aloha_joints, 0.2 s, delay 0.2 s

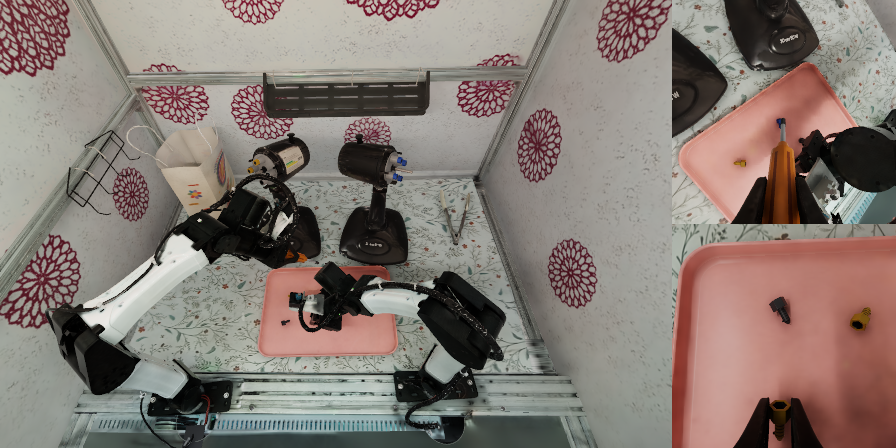R joints 49 90 42 -15 -21 -30, 174 -7 40, 3 58 -82, 100 -8 -2, 14. L joints -38 86 84 -55 17 -8, 261 34 235, 23 -56 -80, -64 -71 31, 19. Camera -159 -76 894, 61 0 -79, -5 -100 -3
[-0.664, 1.501, 1.458, -0.960, 0.302, -0.132, 0.21, 0.859, 1.566, 0.740, -0.258, -0.370, -0.515, 0.15]

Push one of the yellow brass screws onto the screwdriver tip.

[-0.697, 1.509, 1.469, -1.016, 0.301, -0.115, 0.00, 0.670, 1.283, 0.492, 0.086, -0.738, -0.574, 0.00]
